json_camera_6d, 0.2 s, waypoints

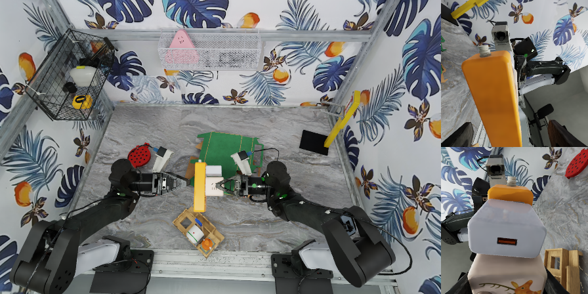R -2 124 752, -100 0 7, 7 15 99, 58. L -113 114 737, 100 2 -2, -2 -10 -99, 79. Camera 903, -1 -56 -83
{"right": {"position": [-0.002, 0.124, 0.752], "rotation": [0.010, -0.988, 0.154, 0.066, 0.155, 0.986], "gripper": 0.058}, "left": {"position": [-0.113, 0.114, 0.737], "rotation": [0.019, -0.994, 0.104, -0.019, -0.104, -0.994], "gripper": 0.079}}

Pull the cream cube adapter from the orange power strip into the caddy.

{"right": {"position": [-0.002, 0.118, 0.741], "rotation": [0.025, -0.995, 0.094, 0.037, 0.095, 0.995], "gripper": 0.046}, "left": {"position": [-0.113, 0.114, 0.737], "rotation": [0.019, -0.994, 0.103, -0.019, -0.104, -0.994], "gripper": 0.080}}
